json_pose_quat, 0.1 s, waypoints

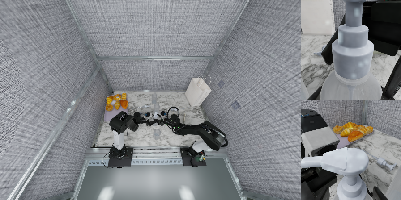R 268 0 160, 50 85 -18, 86 -51 -2, 55. L 269 9 115, 17 -98 -10, -99 -17 0, 64. Camera -120 56 905, 62 -1 -79, -1 -100 0
{"right": {"position": [0.268, 0.000, 0.160], "rotation": [0.326, -0.670, -0.373, -0.553], "gripper": 0.055}, "left": {"position": [0.269, 0.009, 0.115], "rotation": [0.433, 0.567, -0.478, 0.513], "gripper": 0.064}}

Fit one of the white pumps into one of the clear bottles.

{"right": {"position": [0.263, -0.010, 0.184], "rotation": [0.331, -0.651, -0.371, -0.573], "gripper": 0.056}, "left": {"rotation": [0.432, 0.573, -0.473, 0.511], "gripper": 0.059}}
